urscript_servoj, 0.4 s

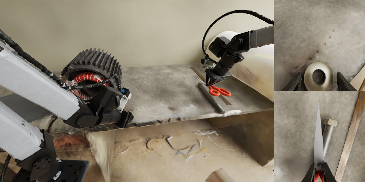R joints 23 115 88 -46 2 3, 418 -233 61, 29 8 -95, 33 -95 2, 17. L joints -49 82 17 21 -14 -14, 237 193 7, 65 -36 -67, -49 -87 0, 62. Camera -136 112 417, 80 6 -59, 5 -100 -3
servoj([0.3956, 2.0003, 1.5423, -0.8050, 0.0403, 0.0568]) # right
rq_move(207) # right
servoj([-0.8518, 1.4348, 0.2957, 0.3745, -0.2528, -0.2382]) # left
rq_move(86) # left

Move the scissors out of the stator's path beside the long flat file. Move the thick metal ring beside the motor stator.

servoj([0.2389, 1.8873, 1.5142, -0.8057, 0.0048, -0.0196]) # right
rq_move(255) # right
servoj([-0.8547, 1.4389, 0.2940, 0.3709, -0.2573, -0.2391]) # left
rq_move(87) # left
